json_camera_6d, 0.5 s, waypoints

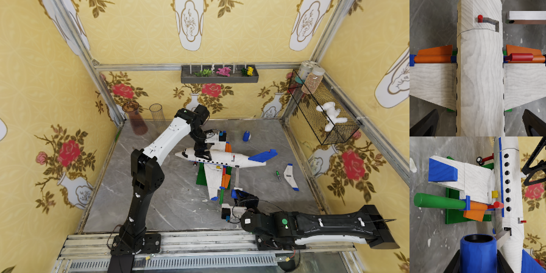R 140 251 709, -38 -36 85, 9 -93 -35, 36. L 29 68 798, 49 62 61, -17 75 -64, 92. Camera 849, 0 -64 -77
{"right": {"position": [0.140, 0.251, 0.709], "rotation": [-0.922, 0.052, -0.383, 0.093, -0.932, -0.351], "gripper": 0.036}, "left": {"position": [0.029, 0.068, 0.798], "rotation": [0.856, -0.210, -0.473, -0.166, 0.754, -0.636], "gripper": 0.092}}

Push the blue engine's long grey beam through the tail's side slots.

{"right": {"position": [0.140, 0.250, 0.708], "rotation": [-0.920, 0.057, -0.388, 0.091, -0.932, -0.352], "gripper": 0.022}, "left": {"position": [0.029, 0.068, 0.796], "rotation": [0.854, -0.226, -0.469, -0.150, 0.756, -0.638], "gripper": 0.093}}
